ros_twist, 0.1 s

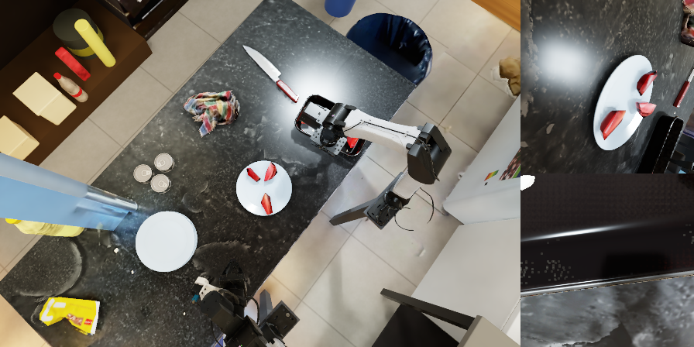R 293 -257 85, -5 -2 -100, -98 -18 5, 42. L 233 225 163, 58 -50 -65, 51 -40 76, 19. Camera 213 137 1143, 16 -16 -97, -71 -71 0

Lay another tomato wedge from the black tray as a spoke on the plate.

right_twist: {linear: {x: -0.058, y: -0.132, z: -0.006}, angular: {x: 0.00, y: 0.00, z: 0.00}}
right_gripper: {position: 0.042}
left_twist: {linear: {x: 0.000, y: 0.000, z: 0.000}, angular: {x: 0.00, y: 0.00, z: 0.00}}
left_gripper: {position: 0.020}
